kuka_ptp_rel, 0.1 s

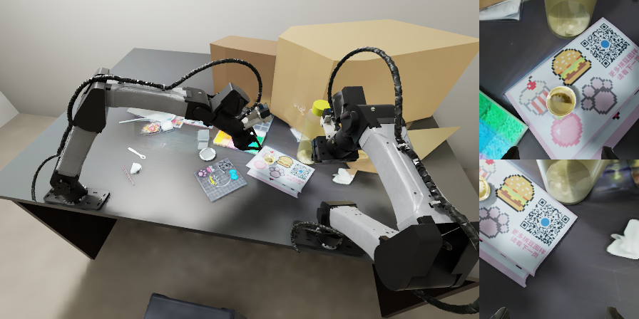R joints 13 44 50 -71 0 0, 167 -361 164, 41 10 -91, 23 -97 0, 63. L joints -66 129 109 -26 0 0, 243 -154 119, 28 -64 -72, -91 -40 1, 55. Camera -326 -203 672, 65 12 -75, 18 -98 0

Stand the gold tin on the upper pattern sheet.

R: GRIP(62.6)
L: PTP_REL {A1 0.02, A2 0.14, A3 0.18, A4 -0.06, A5 0.01, A6 0.00}
L: GRIP(56.4)
